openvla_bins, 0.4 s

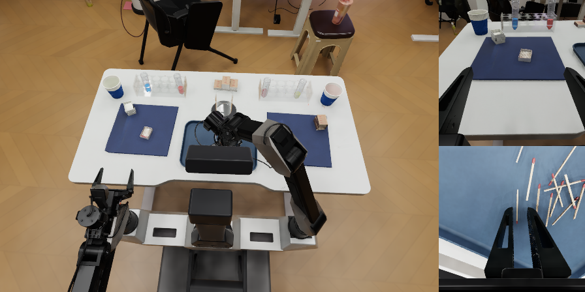R 16 16 988, -12 28 95, 89 -40 23, 15. L -346 88 839, 4 -90 44, 100 5 1, 94. Camera 909, 1 -47 -88

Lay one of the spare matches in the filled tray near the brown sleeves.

127 132 135 128 128 128 40 128 128 128 128 128 128 255
